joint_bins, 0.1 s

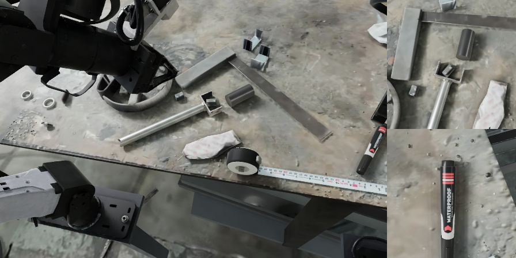R joints 21 72 49 -57 12 45, 227 -249 107, 24 -13 -96, -41 -91 2, 52. L joints -31 51 52 -49 4 4, 219 157 220, 54 -41 -73, -59 -80 1, 41. Camera -81 1 548, 49 20 -85, 21 -97 -11

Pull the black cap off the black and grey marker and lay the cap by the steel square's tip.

119 139 137 122 119 120 145 128 128 128 128 128 128 113
